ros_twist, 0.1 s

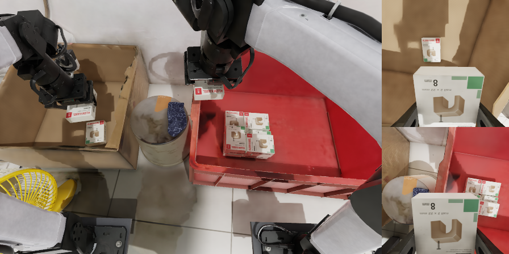R 345 -26 353, 31 6 -95, 10 -99 -2, 65. L 332 312 252, 10 0 -100, 18 -98 2, 65. Camera 46 6 730, 43 1 -90, 3 -100 0

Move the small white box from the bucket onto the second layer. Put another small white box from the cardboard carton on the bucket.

right_twist: {linear: {x: 0.020, y: -0.056, z: -0.056}, angular: {x: 0.03, y: -0.07, z: -0.03}}
right_gripper: {position: 0.054}
left_twist: {linear: {x: -0.003, y: -0.057, z: 0.038}, angular: {x: -0.01, y: 0.06, z: 0.07}}
left_gripper: {position: 0.054}
